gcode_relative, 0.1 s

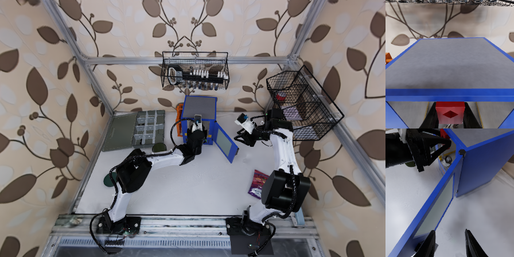R 358 -270 233, 40 64 -66, 84 -54 -2, 36. L 461 -72 205, 99 -7 -12, -7 -100 -1, 28. Camera -127 -61 895, 63 2 -78, 1 -100 -2

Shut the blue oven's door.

T1 G91 G1 X0.0 Y0.0 Z0.0 A0.0 B0.0 C0.0 S35.7
T2 G91 G1 X2.9 Y-0.3 Z-0.7 A0.0 B0.0 C0.0 S0.0
